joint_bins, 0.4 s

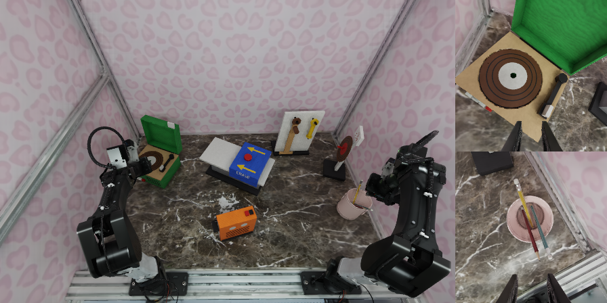R joints -33 79 84 -80 0 1, 232 -448 227, 22 -14 -97, -54 -84 0, 31. L joints 21 87 63 -21 19 -4, 412 403 166, 73 -7 -68, 18 -94 28, 21. Camera -111 64 887, 64 -1 -77, -1 -100 0

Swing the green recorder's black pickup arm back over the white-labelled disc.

128 128 128 128 128 128 83 126 139 143 110 136 183 58
